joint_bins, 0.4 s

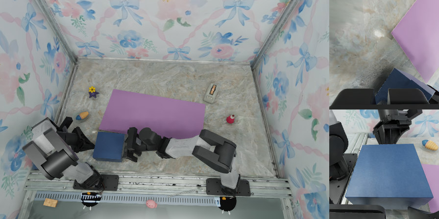R joints 67 113 56 33 -20 -9, 148 180 44, 1 92 -39, 100 -2 -1, 74. L joints 46 88 45 -65 35 14, 148 327 60, 23 -59 -78, 53 -59 61, 0. Camera -125 0 976, 47 0 -88, 4 -100 2

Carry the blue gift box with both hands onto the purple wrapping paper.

128 128 128 129 129 127 254 127 128 128 128 128 127 0
